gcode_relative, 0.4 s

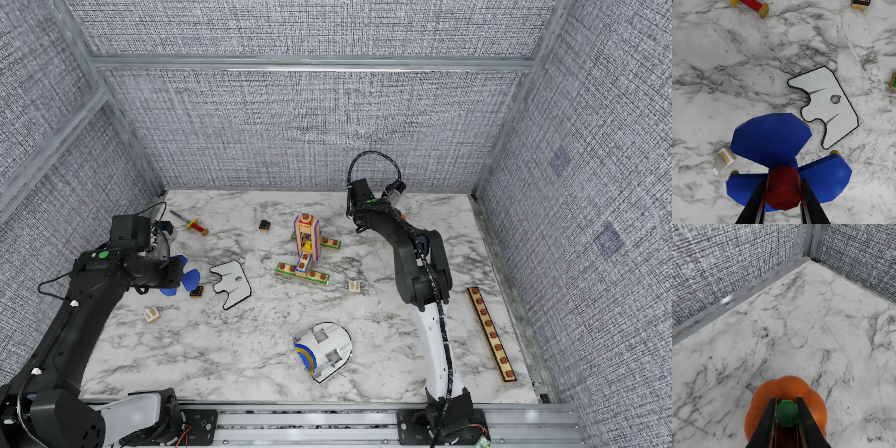R 566 -256 86, 54 -64 -54, -74 -67 5, 14. L 289 322 177, 46 0 -89, 0 -100 0, 24. Camera -128 -60 869, 64 -1 -77, 0 -100 1

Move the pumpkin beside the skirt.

T1 G91 G1 X-44.5 Y12.9 Z61.7 A0.3 B-0.8 C0.5 S0.0
T2 G91 G1 X0.0 Y0.0 Z0.0 A0.0 B0.0 C0.0 S0.0
